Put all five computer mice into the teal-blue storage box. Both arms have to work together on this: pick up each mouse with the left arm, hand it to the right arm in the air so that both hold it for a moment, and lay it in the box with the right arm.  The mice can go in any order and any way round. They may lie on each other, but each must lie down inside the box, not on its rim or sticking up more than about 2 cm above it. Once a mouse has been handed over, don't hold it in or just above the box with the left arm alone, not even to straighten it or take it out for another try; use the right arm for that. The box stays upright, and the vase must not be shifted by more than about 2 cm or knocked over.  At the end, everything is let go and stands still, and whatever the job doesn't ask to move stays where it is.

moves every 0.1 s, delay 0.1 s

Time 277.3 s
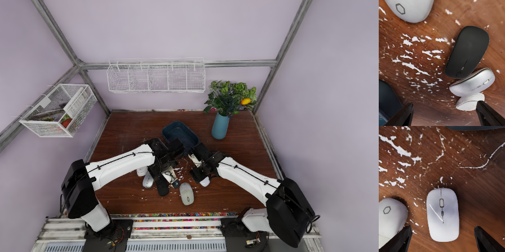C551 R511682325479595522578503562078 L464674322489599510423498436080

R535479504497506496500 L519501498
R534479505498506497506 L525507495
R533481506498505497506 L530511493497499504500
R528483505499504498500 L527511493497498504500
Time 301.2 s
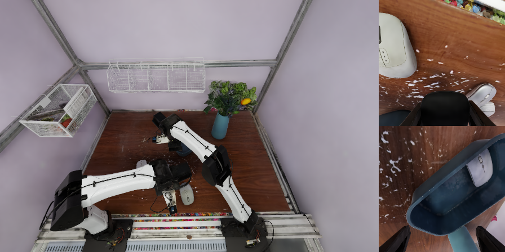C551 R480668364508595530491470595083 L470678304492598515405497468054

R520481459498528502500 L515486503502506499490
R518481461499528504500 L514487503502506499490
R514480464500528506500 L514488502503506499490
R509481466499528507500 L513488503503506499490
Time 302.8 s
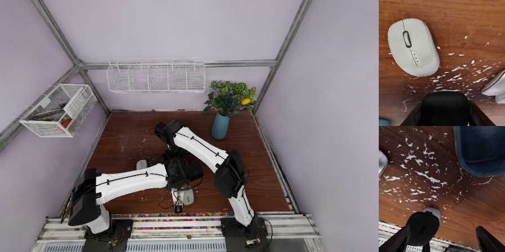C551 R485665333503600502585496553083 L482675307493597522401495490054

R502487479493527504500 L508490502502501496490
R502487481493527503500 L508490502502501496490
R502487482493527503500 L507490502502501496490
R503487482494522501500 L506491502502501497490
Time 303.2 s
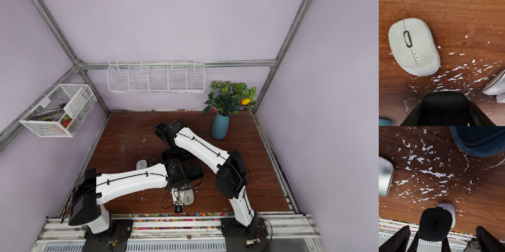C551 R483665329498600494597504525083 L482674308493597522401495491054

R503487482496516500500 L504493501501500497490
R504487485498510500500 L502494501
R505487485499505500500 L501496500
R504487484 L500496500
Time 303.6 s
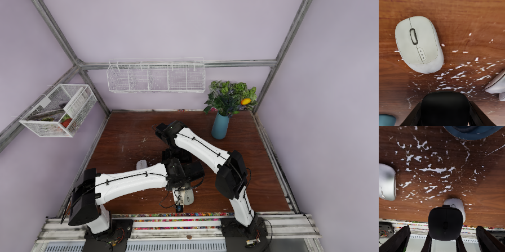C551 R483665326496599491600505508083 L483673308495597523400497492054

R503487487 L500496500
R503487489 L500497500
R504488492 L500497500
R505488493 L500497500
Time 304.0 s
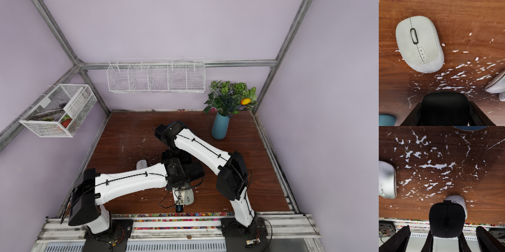C551 R482664324495599490600505506083 L484673308495597523400497492054

R505488493
R505488493
R505489493
R504493494
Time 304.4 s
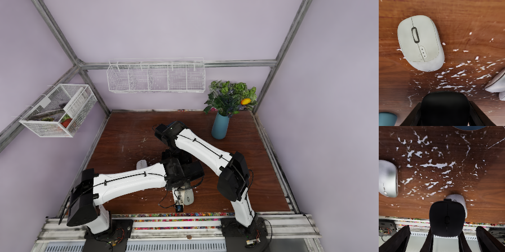C551 R482662324494599491600506506083 L484672308496597524400498492054

R504499497
R503502499
R501503500
R500502501
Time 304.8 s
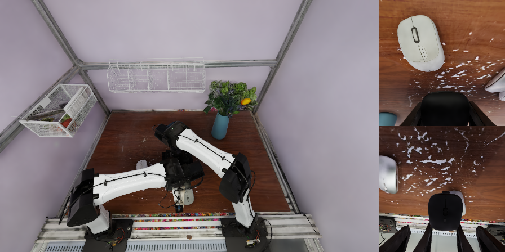C551 R483661322495599491600506507083 L484672308496597524400498492054

R500502501
R500502501
R500502501
R500502501
R500502501
R500502501
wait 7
R499511500499500498500
R500521499498501496500
R500528499496501495500
R499530500496501495500
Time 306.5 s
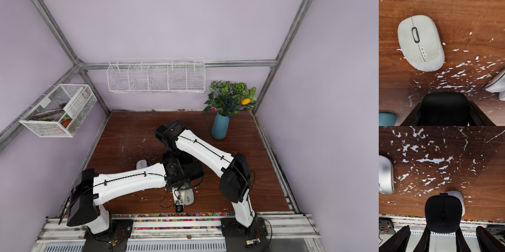C551 R484664322497599489600504507083 L484672308496597524400498492054

R498525500498501497500
R498519500
R497510500501501500482
R496504501501501501482
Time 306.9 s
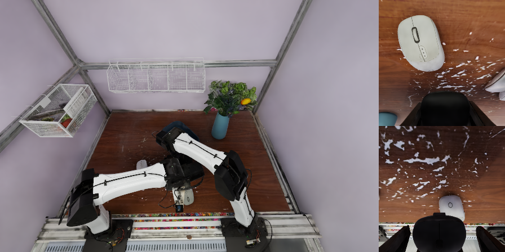C551 R485672321502599485600499507079 L484672308496597524400498492054

R496501501501501501490
R497500500
R498500499
R498500499
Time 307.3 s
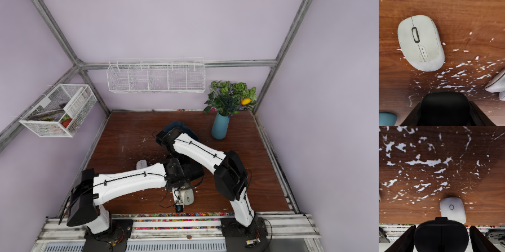C551 R484673321501599486600500507066 L484672308496597524400498492054

R498500499500501500470
R499500499500500500470
R500500500500500500481
R499500500500500500481
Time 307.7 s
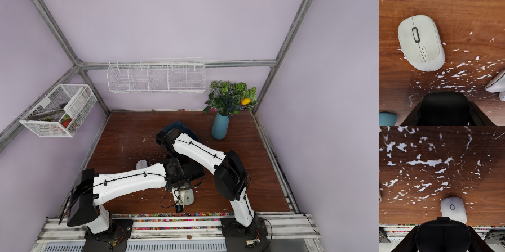C551 R484673321501599486600500506056 L484672308496597524400498492054

R499500500500500500481
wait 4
L500501500500500500529
L500500500500500500529
L500500500500500500521
hold
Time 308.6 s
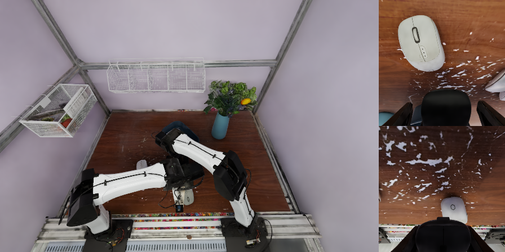C551 R484673321501599485600500506056 L484672308496597524400498492082

R501498502
R501498502
R500498513503500503490 L500492493
R499498525505500505490 L501484486
R501496537506500506490 L490480490500497501500
R504493547506499506490 L479480496499494501500
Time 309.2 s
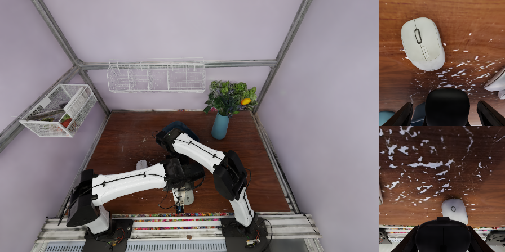C551 R483673324499599487600502505056 L484670307497597524400499492082

R506494543505498504490 L472485502499492502500
R511493535505497503490 L466493512498488502500
R517491528504496501490 L462502518497486503500
R521488527503496501490 L458509522496484504500
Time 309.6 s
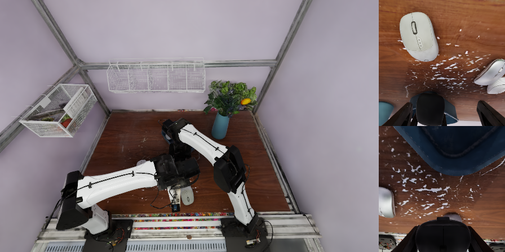C551 R485671337493599493600507503056 L478664308496597524401500484082

R518487525504491500490 L458511521495483503500
R518490523505486498490 L460510520495483502500
R515494517504483496490 L462509518494484501500
R513496517505480495490 L463509518494483501500
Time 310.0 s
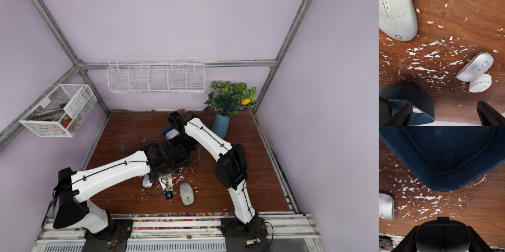C551 R490667346492600498599508509056 L465665318490597521406497465082

R511496519505478495490 L463510518494483501500
R510497517505480496490 L469510512494485501500
R508498520506478495490 L469510512493483500500
R507499522507476494490 L468510513493481500500
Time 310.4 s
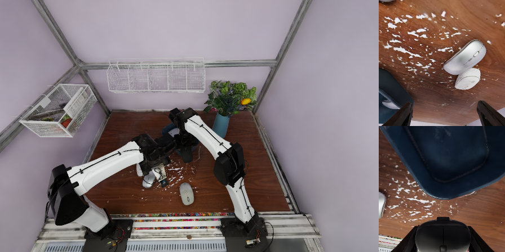C551 R491666351494600501597505525056 L455666326486598517413496450082

R504500518506481495490 L475510508493485500500
R502502518506480494490 L476511509493484500500
R501502519506478493490 L477512510492482499500
R497502523508475493490 L476514513492477498500
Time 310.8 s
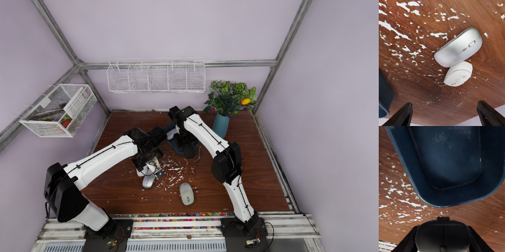C551 R492665357498600507589499545056 L445667331485598511425496434082

R496503522508473492490 L474514516492475498500
R496504519509473491490 L478514512492475498500
R494504519509472491490 L481514510492475497500
R491504517509472491490 L484515508492474497500
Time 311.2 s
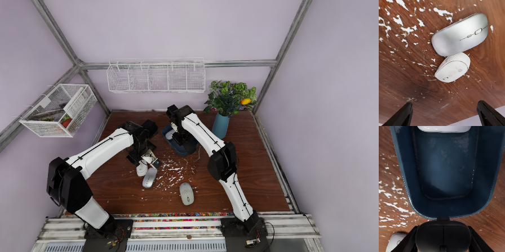C551 R491667363502599513576490564056 L435668338485599504444494417082

R488504518509472491490 L485515507492474496500
R488504518509472491490 L488516506492473496500
R489503518508472490490 L489516505492473496500
R490502518508472490490 L491516504492473495500
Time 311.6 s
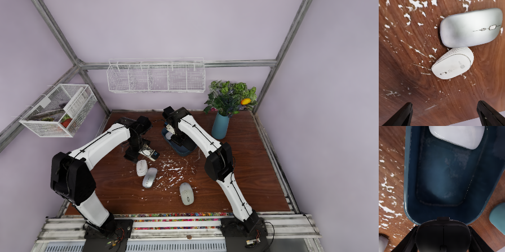C551 R488669366506598520556480580056 L429671342488599497468493406082

R490501518507472490490 L492517502492473495500
R491502516507472490490 L494518501493472494500
R491502515507471491490 L497519500493472494500
R491502514506471490490 L501520499494472494500
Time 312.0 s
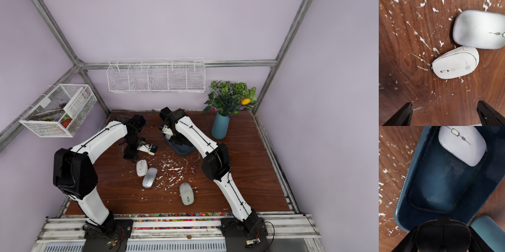C551 R486669370508596526535473590056 L426673344492599491490491401082

R492502512505471490490 L503521498494472494500
R491498513505471491490 L504519498495457498500
R491500513504471491490 L504517496495441501500
R491502512503471491490 L504516496495429505500
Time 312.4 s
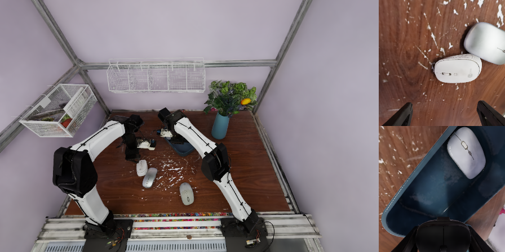C551 R484670373509595531505468595056 L425675344499599489526489404082

R491503511503471492490 L503515496494422506500
R491503511503470493490 L502513496494419507500
R491504510502470493490 L502513496494417508500
R492501509502470494490 L502513496494416508500
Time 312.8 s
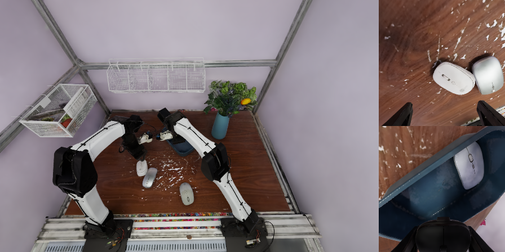C551 R482671375507594534481468593056 L425676344501599489577492437082

R491496509502470496490 L501513496494416509500
R492497508500472497490 L501516496494439506500
R492494506499473499490 L500519497495462504500
R493493506499477500490 L500521497495480502500
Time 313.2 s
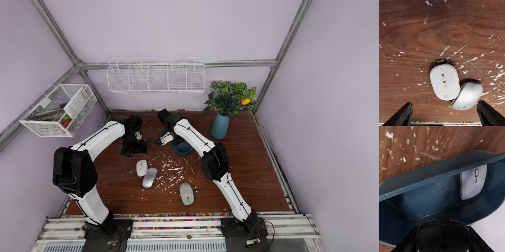C551 R480674376505594534454472584056 L426676344502599489600498507082

R495493507500484501490 L500522497496489501500
R495493506501490502490 L500522497496494500500
R495496504501494502490 L499519497496496500500
R496499502500496502490 L499516497496498500500
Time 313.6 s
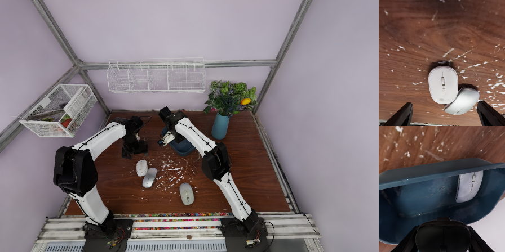C551 R480672377501594534440474576056 L426678344503599489597500522082

R496499503501497502490 L499515497496498500500
R496499503501497502490 L499514496496498500500
R497499503 L499514496496498500500
R499499502 L498514496496499500500
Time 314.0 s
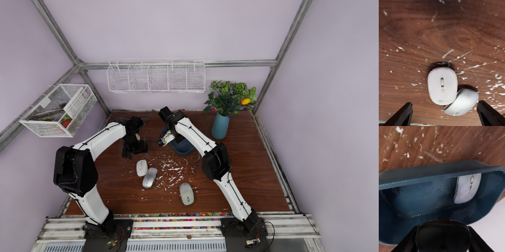C551 R479672377499594534438473574056 L426679344503599489597499523082

L499512497496499500500
L499508498
L500503500
hold
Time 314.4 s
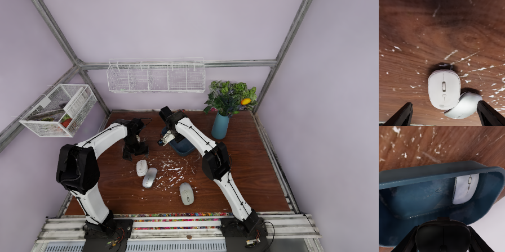C551 R478672378498594534438472573056 L426682343503599485597500524082

R500498499
R500497499
R500497499
R500497499
R500497500
R500495500
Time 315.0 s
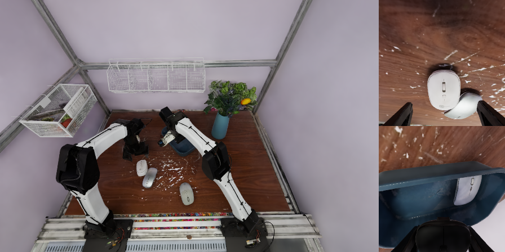C551 R479673377499594533438473573056 L426682343503599485597500524082

R500495500
R499495500
R499495500
R500495500
R500496501
R500496500
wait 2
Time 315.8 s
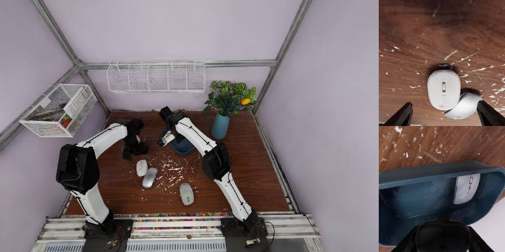C551 R479672377498594534438472573056 L426682343503599485597500524082

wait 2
R497513503499500499490 L500508499500499501500
R493524505498499499490 L500516498500498501500
R490538509498498499490 L500524498500497501500
R488552511497497498490 L501528499501496500500
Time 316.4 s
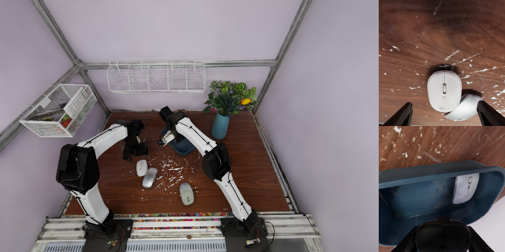C551 R478672378498594535438472573056 L426685342503599485597501525082

R488559511496496497490 L502526502502497500500
R490560508495496496490 L502523503503498500500
R493550506495497497490 L502518505503499500500
R494539505497497499490 L502514504
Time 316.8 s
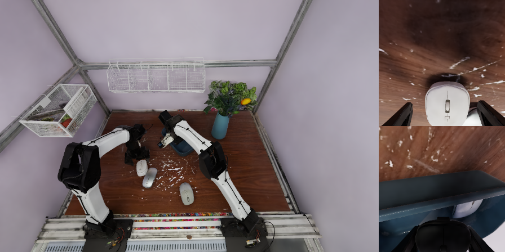C551 R476683381498594533436474572056 L425692341503599484596501528082

R495529504 L502511503
R495525503 L502509502
R498525500497499498490 L502507501501500500485
R499523499496499498490 L501505501501500500485
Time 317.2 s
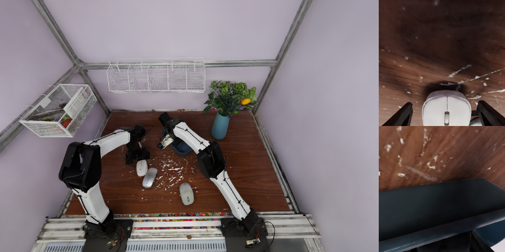C551 R474687382497594534435472571056 L426694342503599485596501528082

R500524498496499498490 L501504500501500500492
R500523498496499498490 L501504500
R500524498496500497490 L501503500
R500522498496500498490 L501502500
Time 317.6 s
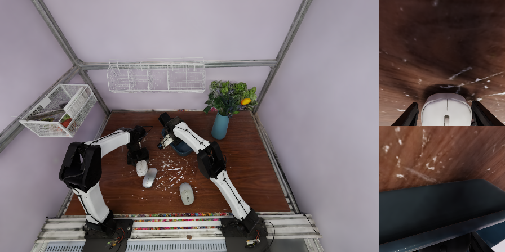C551 R474688382497594533435473571056 L426695342504599486596501528068

R501515498497500498514 L501501500500500500468
R501504498499500499508 L501501500500500500468
R500496499500500500506 L500500500500500500480
R500496499 L500500500500500500480
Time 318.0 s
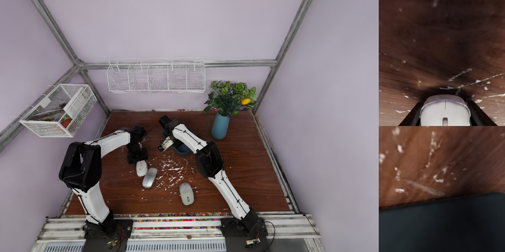C551 R474694382499595530434476571065 L426696342504599486596500529056

R500496500 L500500500500500500480
R500496500
R500496500
R502489497502500501500 L500491501
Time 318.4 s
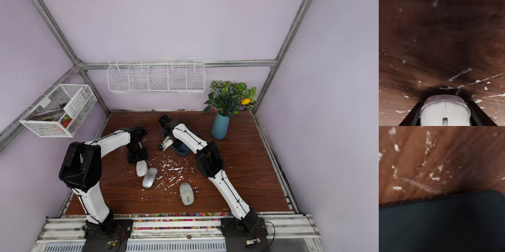C551 R474692382498595531434475571064 L426696342504599486596500529056

R504479495503500502500 L499482502
R506466493504503503500 L499467504
R504449497507505506500 L499454507
R503446498507512506523 L499449506
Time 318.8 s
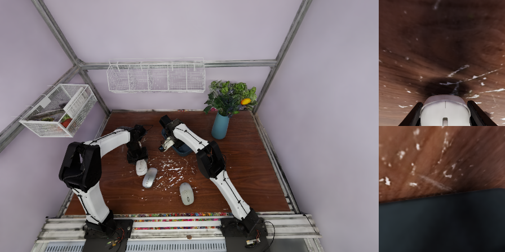C551 R476692380500596530434478572064 L426694342504599485596501529056

R506452496505518505523 L497449502
R510461493503523505512 L496462496500524498490
R513467489502524504500 L496473494501546495490
R518471484499525503500 L496481493502565492490
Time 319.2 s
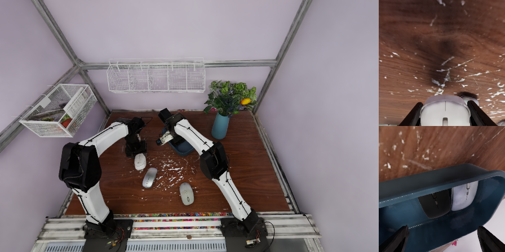C551 R476677380497594535447469579086 L426683346504599486598499520056

R521468482499526503500 L497483496503574490490
R523466482499526503500 L498484498504579488490
R525467480499527503500 L498484500505582488490
R527471480498527502500 L506481496504569491490
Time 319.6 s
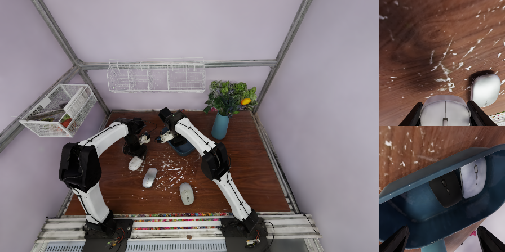C551 R482672375504595531467472590086 L426682344503598483589489455056

R529475479497527502500 L514479491504555495490
R529480480496525501500 L525476484504542499490
R528483480496524501500 L533473479504535500490
R525487484496521500500 L528474480503526500490
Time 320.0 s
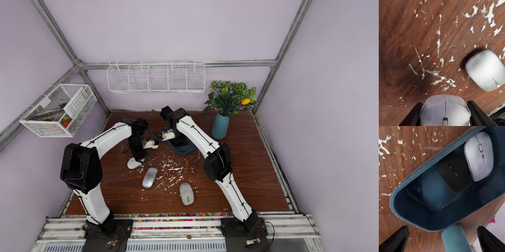C551 R487667369508596526488475596086 L431681341499598483552486416056

R524491484497520500500 L526477478502521501490
R523492484497519501500 L526480477502520501490
R521491484498518502500 L525480478502518501490
R520489484499519503500 L529480476503521501490
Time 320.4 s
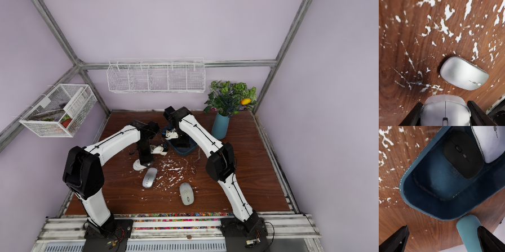C551 R493666366513597520503479598086 L440678336494599484534487407056

R519489483499521504500 L530481475503522501490
R515492485498518503500 L522482482503518501490
R514492483498519504500 L523483482503519500490
R515494481497521504500 L524483483504521500490
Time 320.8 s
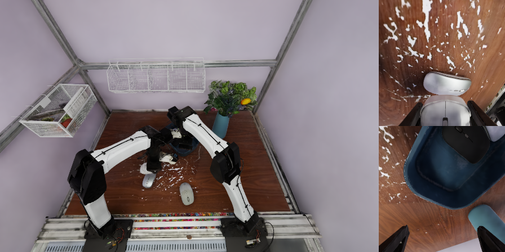C551 R498664361514598516521482596086 L452677327488598486511487401056

R515494476497524505500 L527484483504525500490
R513491476499525507500 L530484481504528500490
R509491475499526507500 L527486484504528501490
R505492477499527508500 L524488486503528502490
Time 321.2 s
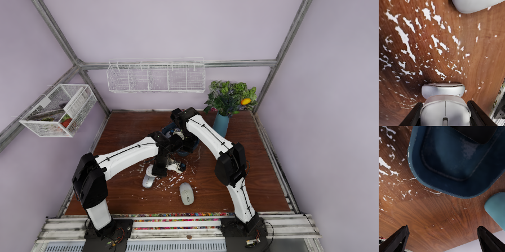C551 R503664354514599509540486590086 L462675321485599492486490401056

R500494480499527508500 L521491488503528502490
R498497479498527507500 L519493488503528502490
R496497480498526507500 L517494489503529502490
R495496480498526507500 L518493491503529502490
